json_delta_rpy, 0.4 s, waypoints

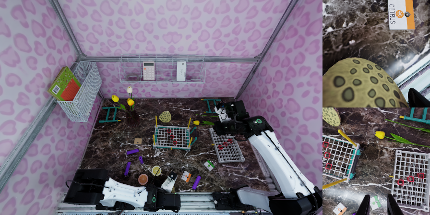R 297 -223 257, 49 13 -86, 18 -98 -5, 22. L 51 29 30, 39 -35 -85, -57 -82 7, 92. Camera -81 59 886, 63 1 -77, 0 -100 -1

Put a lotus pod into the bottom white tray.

{"right": {"position": {"x": -23.4, "y": -32.0, "z": 24.6}, "rotation": {"roll": 2.4, "pitch": -7.3, "yaw": 12.8}, "grip": 0.24}, "left": {"position": {"x": -1.0, "y": -0.2, "z": -5.0}, "rotation": {"roll": 0.8, "pitch": 0.1, "yaw": -0.7}, "grip": 0.96}}
